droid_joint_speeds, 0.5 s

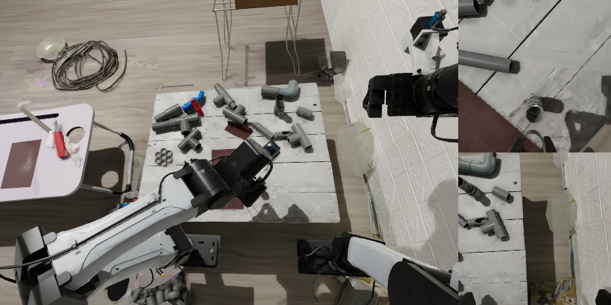R joints -12 77 97 -84 -6 -11, 273 -254 306, 45 1 -89, 0 -100 -1, 95. L joints -51 65 43 -42 -3 -4, 175 10 110, 32 -31 -90, -72 -70 -1, 17. Camera 0 0 700, 39 12 -91, 5 -99 -11

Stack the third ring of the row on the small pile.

[0.00, 0.00, 0.00, 0.00, 0.00, 0.00, 0.00, 0.04, 0.01, -0.10, 0.11, 0.04, 0.07, 0.85]
